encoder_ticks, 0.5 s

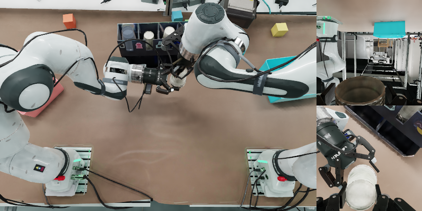R joints 28 5 27 -108 -6 120 16, 364 -30 319, 8 7 -99, 66 -75 0, 51. L joints -16 25 -22 -126 -112 110 -24, 361 -38 237, -15 -99 0, 99 -15 0, 88. Camera -34 79 1033, 32 -2 -95, 0 -100 2
2372,2110,2354,819,1983,3408,2235,51,1863,2337,1800,610,772,3298,1772,88

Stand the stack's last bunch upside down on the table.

2334,2046,2326,675,2014,3495,2237,11,1909,2272,1831,544,821,3242,1749,88
